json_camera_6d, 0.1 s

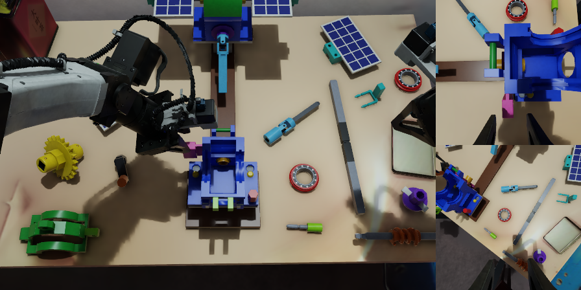R 275 -40 619, -37 11 92, 80 -46 38, 36. L -61 -10 776, 53 33 78, 0 92 -39, 34. Camera 856, -1 -41 -91
{"right": {"position": [0.275, -0.040, 0.619], "rotation": [-0.465, -0.881, -0.087, 0.804, -0.461, 0.377], "gripper": 0.036}, "left": {"position": [-0.061, -0.010, 0.776], "rotation": [0.847, -0.204, -0.490, -0.004, 0.921, -0.390], "gripper": 0.034}}

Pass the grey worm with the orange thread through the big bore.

{"right": {"position": [0.274, -0.040, 0.619], "rotation": [-0.465, -0.881, -0.087, 0.803, -0.461, 0.376], "gripper": 0.036}, "left": {"position": [-0.040, -0.016, 0.734], "rotation": [0.843, -0.212, -0.495, 0.012, 0.927, -0.376], "gripper": 0.034}}
